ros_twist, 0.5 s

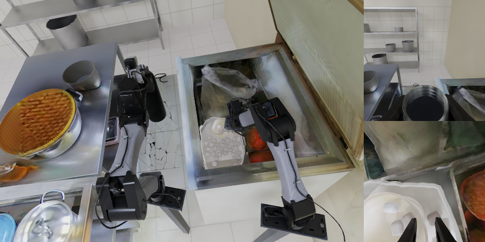R 453 -9 59, 48 17 -86, 3 -98 -18, 26. L 358 346 508, 97 26 0, 26 -97 0, 51. Camera -203 -19 1044, 53 24 -81, 21 -97 -14

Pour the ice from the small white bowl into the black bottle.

right_twist: {linear: {x: 0.001, y: 0.000, z: 0.000}, angular: {x: 0.01, y: -0.01, z: 0.00}}
right_gripper: {position: 0.000}
left_twist: {linear: {x: -0.001, y: 0.000, z: 0.000}, angular: {x: 0.00, y: 0.00, z: 0.00}}
left_gripper: {position: 0.030}
